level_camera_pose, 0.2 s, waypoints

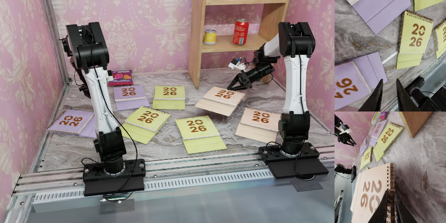R 295 579 1072, -83 55 -2, 41 64 64, 16. L -258 549 905, 38 93 -5, 85 -37 -38, 28. Camera 657, 0 55 83, 100 0 0
R574645518417555498541564564016 L436637476538593495585463462028

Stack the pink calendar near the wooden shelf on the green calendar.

R559642506418555488531562572000 L436637476538592494585463463029
